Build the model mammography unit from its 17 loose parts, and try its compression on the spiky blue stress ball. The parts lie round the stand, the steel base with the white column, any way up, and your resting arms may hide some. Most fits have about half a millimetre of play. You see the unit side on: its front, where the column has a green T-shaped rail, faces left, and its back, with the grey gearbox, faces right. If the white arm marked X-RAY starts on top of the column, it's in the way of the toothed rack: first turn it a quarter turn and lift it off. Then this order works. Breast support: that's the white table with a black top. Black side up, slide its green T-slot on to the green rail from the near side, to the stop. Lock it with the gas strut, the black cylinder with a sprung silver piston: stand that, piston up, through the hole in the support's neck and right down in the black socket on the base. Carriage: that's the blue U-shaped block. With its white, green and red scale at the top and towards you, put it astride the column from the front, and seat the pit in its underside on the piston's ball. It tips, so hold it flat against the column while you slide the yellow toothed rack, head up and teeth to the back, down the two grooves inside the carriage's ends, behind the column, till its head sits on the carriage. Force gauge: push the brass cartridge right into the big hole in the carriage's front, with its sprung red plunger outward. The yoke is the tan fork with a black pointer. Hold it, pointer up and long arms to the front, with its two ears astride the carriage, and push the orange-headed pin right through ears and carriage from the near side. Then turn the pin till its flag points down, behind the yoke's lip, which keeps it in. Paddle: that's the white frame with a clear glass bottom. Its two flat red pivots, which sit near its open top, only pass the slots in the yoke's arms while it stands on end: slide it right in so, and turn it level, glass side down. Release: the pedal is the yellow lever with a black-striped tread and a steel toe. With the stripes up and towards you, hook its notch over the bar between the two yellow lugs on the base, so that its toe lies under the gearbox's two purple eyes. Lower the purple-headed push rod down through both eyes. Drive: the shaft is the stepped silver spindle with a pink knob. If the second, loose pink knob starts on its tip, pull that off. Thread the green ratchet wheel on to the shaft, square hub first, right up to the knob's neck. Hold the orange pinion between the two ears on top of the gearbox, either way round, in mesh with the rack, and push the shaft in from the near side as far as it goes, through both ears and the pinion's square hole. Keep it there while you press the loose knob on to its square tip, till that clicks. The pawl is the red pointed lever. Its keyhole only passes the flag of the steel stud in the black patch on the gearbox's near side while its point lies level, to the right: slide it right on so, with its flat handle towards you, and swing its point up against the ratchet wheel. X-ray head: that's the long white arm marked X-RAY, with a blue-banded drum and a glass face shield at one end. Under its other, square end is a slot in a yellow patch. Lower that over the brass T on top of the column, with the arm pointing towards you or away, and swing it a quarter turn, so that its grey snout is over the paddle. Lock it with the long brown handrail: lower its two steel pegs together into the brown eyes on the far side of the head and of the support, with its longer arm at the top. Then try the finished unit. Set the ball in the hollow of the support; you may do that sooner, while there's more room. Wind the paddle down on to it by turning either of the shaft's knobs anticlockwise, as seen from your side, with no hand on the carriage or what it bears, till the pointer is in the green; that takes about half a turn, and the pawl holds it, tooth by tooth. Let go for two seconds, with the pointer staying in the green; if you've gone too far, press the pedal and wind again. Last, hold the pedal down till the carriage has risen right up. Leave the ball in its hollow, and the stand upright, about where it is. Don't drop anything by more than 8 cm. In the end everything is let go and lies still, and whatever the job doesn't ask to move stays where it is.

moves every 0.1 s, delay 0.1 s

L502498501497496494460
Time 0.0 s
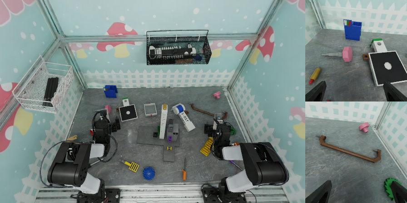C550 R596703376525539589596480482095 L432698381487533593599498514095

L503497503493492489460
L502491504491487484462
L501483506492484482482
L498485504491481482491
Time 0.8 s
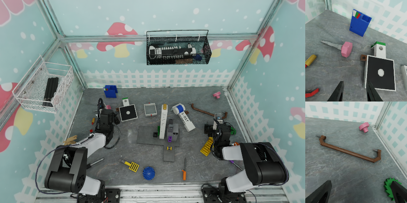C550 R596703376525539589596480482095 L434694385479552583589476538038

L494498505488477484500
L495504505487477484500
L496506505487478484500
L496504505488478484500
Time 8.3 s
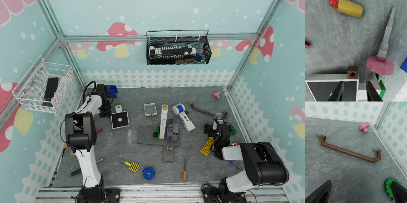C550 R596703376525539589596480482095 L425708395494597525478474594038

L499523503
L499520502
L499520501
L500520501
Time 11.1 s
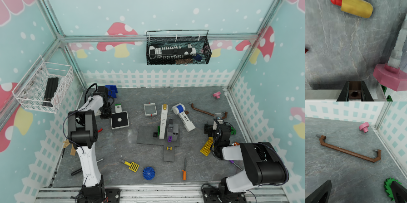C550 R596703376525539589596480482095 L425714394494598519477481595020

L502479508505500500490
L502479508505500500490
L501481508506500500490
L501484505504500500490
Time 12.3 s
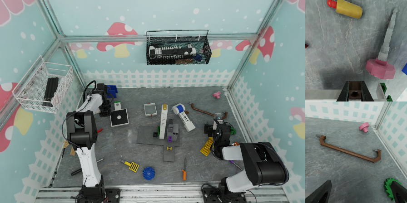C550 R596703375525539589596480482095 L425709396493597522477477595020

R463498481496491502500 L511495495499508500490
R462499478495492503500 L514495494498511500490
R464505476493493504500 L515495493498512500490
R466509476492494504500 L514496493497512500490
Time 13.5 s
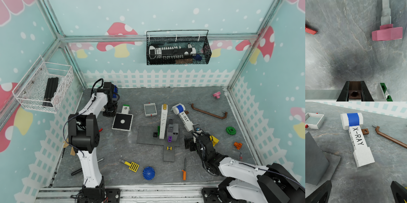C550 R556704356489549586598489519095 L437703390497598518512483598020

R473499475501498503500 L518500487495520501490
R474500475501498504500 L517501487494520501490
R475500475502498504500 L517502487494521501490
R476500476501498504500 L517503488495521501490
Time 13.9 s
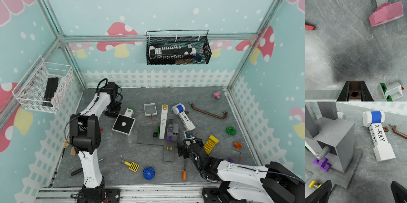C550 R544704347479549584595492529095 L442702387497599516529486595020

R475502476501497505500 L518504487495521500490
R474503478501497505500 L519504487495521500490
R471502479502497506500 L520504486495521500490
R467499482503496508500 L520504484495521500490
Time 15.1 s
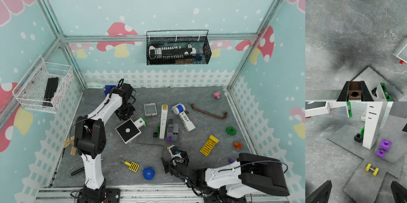C550 R521709329458545579588500547095 L462697379502599512580491559020

R497492503502502503500 L523510468490529506490
R499497501 L524511470491529506490
L529514475492529505490
L532516479493529505490
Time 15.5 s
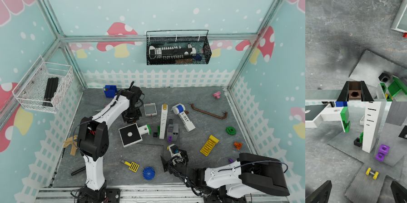C550 R521706330458542581589502545095 L472697372501600508593496535020

L533520484494526504490
L530524488494523504490
L524528490493519504490
L518527492493515504490
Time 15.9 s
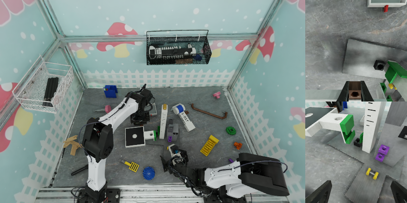C550 R521706330458542581589502545095 L483697368502600508599497511020

L515524498494512503490
L512521501495510502490
L510521502495508502490
L508522500494507503490
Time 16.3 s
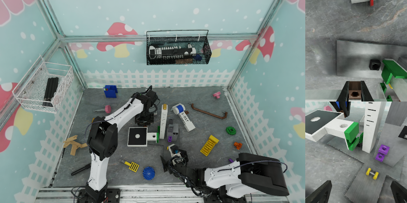C550 R521706330458542581589502545095 L489699369502600507600497501020

L508522499494507503490
L508522498494507503490
L506522497493507503490
L505522497493506503490
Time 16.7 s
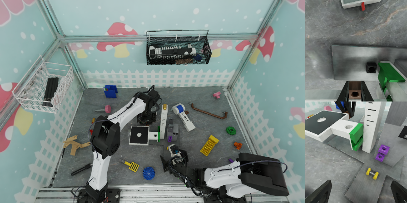C550 R521706330458542581589502545095 L491700371503600508600497497020

L502521496493504503490
L501520495494503503490
L499520494494503503490
L499519494494503503490
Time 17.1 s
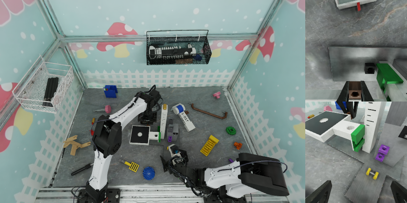C550 R521706330458542581589502545095 L493700371504600507600497495020

L499519494494503503490
L499519494494503503490
L499518495494502503490
L499512495496502502490
L499505496
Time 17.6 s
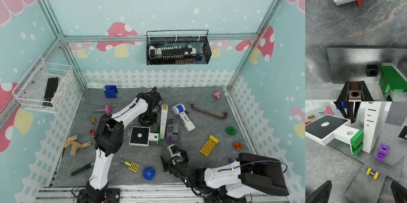C550 R521706330458542581589502545095 L492705371501600504600499493020

L499500497
L499499497
L498499497
L499499498
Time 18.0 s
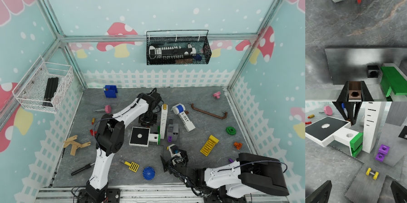C550 R521706330458542581589502545095 L493706370501600503600499492020

L499499498
L499499499
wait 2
L497499501500499501490
L495499504499498502490
L493499506
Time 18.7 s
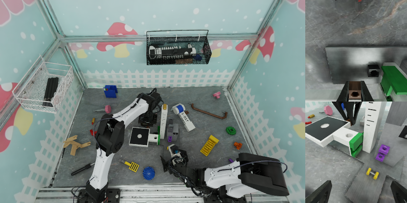C550 R520707330458542581589502545095 L492706370501600502600500492020

L495499507
L498501507
L497503506
L497503506
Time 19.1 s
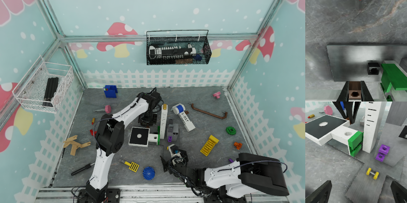C550 R520707330458542581589502545095 L492704369500600501600500492020

L498504506
L498503506
L498503506
L498502504
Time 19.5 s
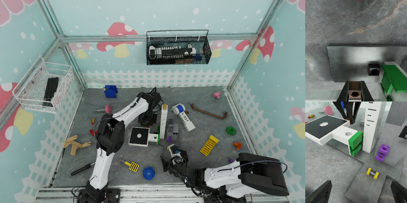C550 R520707330458542581589502545095 L492705370500600501600500492020

L499500502
hold
L500500501
L500500502
L500500503
L500500505
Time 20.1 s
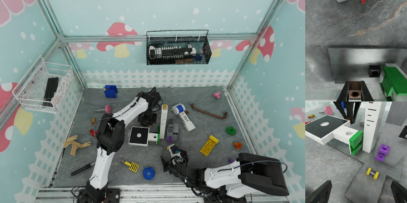C550 R520707330458542581589502545095 L492705371500600501600500493020

L500500505
L499500505
L499501504
L499500506
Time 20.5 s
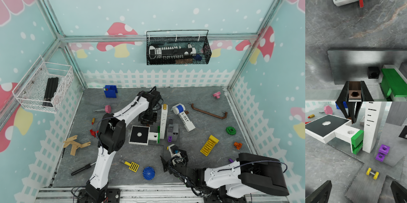C550 R520707330458542581589502545095 L492705372500600500600500492020

L499500506
L499500506
L499500504
L500500504
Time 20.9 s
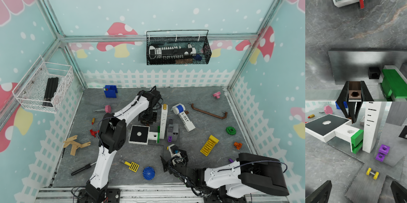C550 R520707330458542581589502545095 L492705373499600500600501492020

L500500503
L500500503
L500500503
L500500503
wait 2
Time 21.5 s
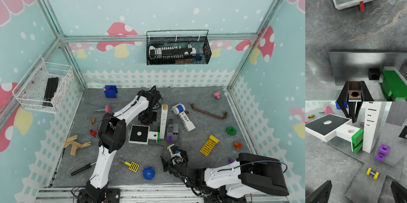C550 R520707330458542581589502545095 L492705374500600501600500492020

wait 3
L500500501
L500500503
L500500505
L500500505
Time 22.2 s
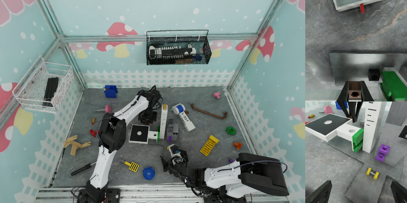C550 R520707330458542581589502545095 L492705374500600501600500493020

L500501504
L500501503
hold
hold
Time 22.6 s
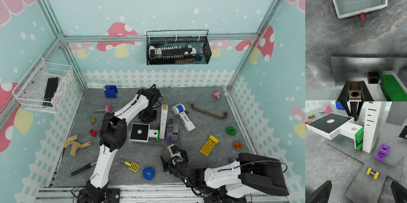C550 R520707330458542581589502545095 L492705377500600502600500493020

L500501497
L500501497
L500501497
L500501497
L500501497
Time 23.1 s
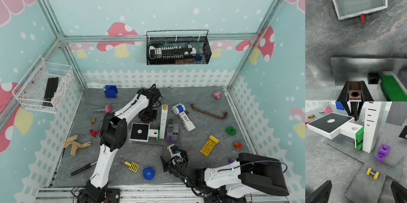C550 R520707330458542581589502545095 L492705377500600502600500493020

L500501497
L500501498
hold
hold
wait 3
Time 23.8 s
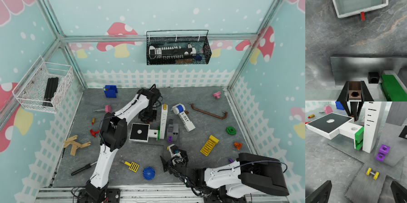C550 R520707330458542581589502545095 L492705377500600501600500493020

L500500504
L501500508
L501499509
L500499511
L500499512
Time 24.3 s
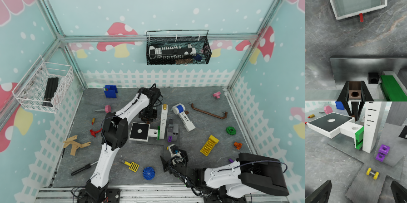C550 R520707330458542581589502545095 L492705378499600500600501492020

L500499512
L500499511
L500499511
L500499512503498500490
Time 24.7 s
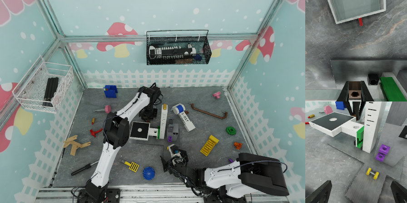C550 R520707330458542581589502545095 L492705379499600498600501491020

L500498514503498500490
L500499514504497500490
L500499514505498499490
L499499513505497499490
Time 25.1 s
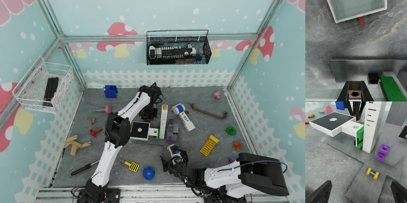C550 R520707330458542581589502545095 L492705379498600496600501491020

L500499513506497499490
L500499513506498499490
L500499513506497499490
L499499513505498499490
L499499512505498499490
L500499512505498499490
L500499512505498499490
L500499512505498499490
L500499512505498499490
L500499511505498499490
L500499511505498499490
L500499511505498500490
L500499511505498500490
L500499511505498500490
L500499511505498500490
L500499511505498500490
L501498509507497499490
L502498507508497499490
L502498510509496498490
L502498512507497499490
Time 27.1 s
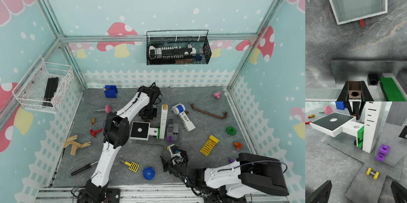C550 R520707330458542581589502545095 L492705380500600499600500493020

L502497511506498500490
L502497511505498500490
L503497512505499500490
L503497513505499500490
L503497513505499500490
L503497514505499500490
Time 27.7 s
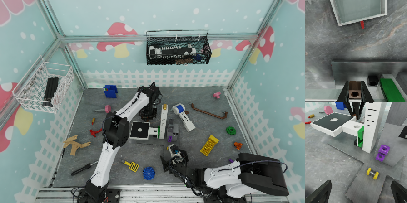C550 R520707330458542581589502545095 L492705380500600500600500493020

L503497515506499500490
L503497515506499500490
L503497513505499500490
L503497513505499500490
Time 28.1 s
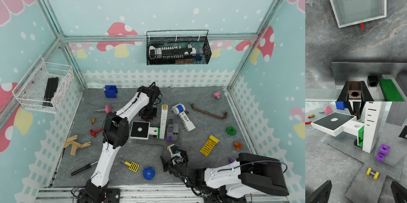C550 R520707330458542581589502545095 L492705381500600500600500493020

L503497513505499500490
L503497512505499500490
L502498511504499500490
L502497509504499500490
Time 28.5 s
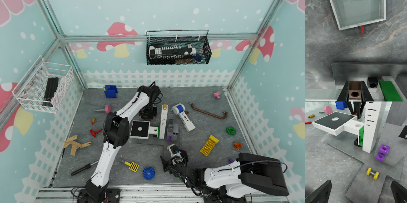C550 R520707330458542581589502545095 L492705382500600501600500494020

L502498506503500499490
L502498506503500499490
L502498506503500499490
L502498506503500499490
L502498505503500499490
L502498506503499499490
L502498506503500499490
L502498505503500499490
L502498506503499499490
L502498506503499499490
L501498503502500500490
L500499501501500500490
L500499501501500500514
L500499501501500500514
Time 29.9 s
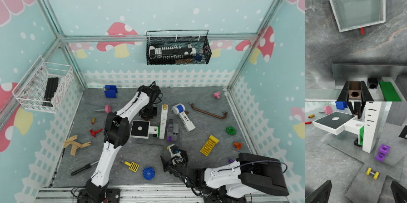C550 R520707330458542581589502545095 L492705383499600502600501494021

L500499500500500500512
L499503478491503501500
L501506465486505502500
L499507465485505503500
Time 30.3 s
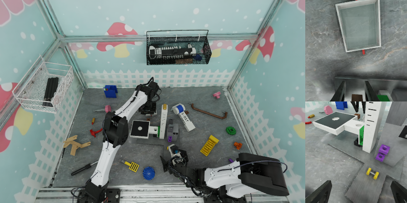C550 R520707330458542581589502545095 L492704392501599515600499499033

L499506467486505503500
L497504471488504503500
L495504477490503503500
L493503484492501503500
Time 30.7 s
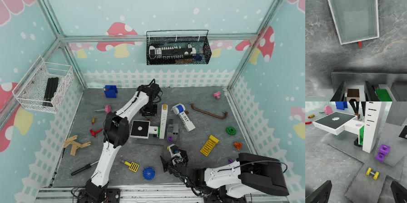C550 R520707330458542581589502545095 L493705387502600509600499496033

L493500490495500502500
L496499495
L498499499
hold
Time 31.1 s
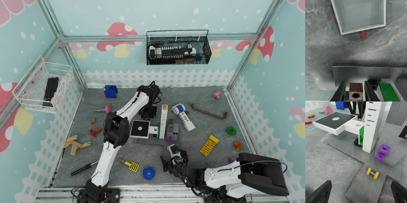C550 R520707330458542581589502545095 L492705383500600503600500495033

L500499502
hold
hold
L500499502
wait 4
L497488496
L494477490500501500500
L483471482499504500500
L473470474497506500500
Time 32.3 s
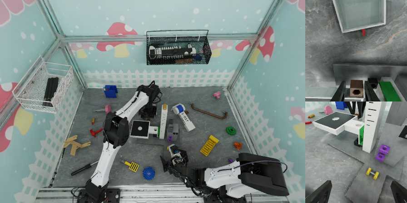C550 R520707330458542581589502545095 L491703382500600503600500495033

L471475472497506500500
L467484474495508501507
L465493475493511502507
L462498473492514502500
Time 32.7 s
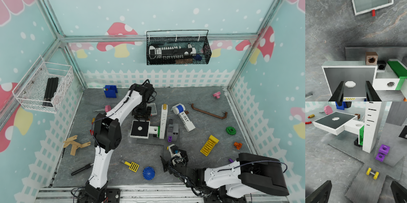C550 R520707330458542581589502545095 L483695375499600501599501489038

L470499479493512502500
L470498478494512502500
L470499478494514502500
L463501472493515503500
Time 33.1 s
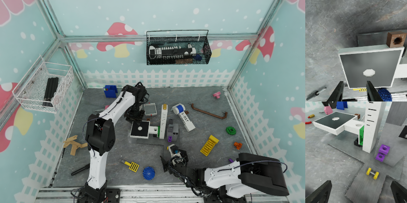C550 R520707330458542581589502545095 L473695368496600493597502478039

L471500481495512503500
L470499481496513503500
L468500478496515503500
L461502472494516503500
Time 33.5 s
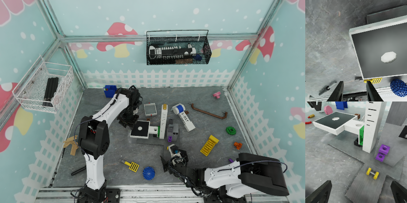C550 R520707330458542581589502545095 L464696361493599488594502466039

L469500481496513502500
L471500482497514502500
L470502479496516502500
L464503472495517502500
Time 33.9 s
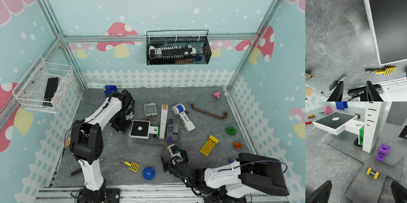C550 R520707330458542581589502545095 L454696354490598484589502455039

L471501480497514502500
L472501480497514502500
L471504478496515503500
L464506471494516504500
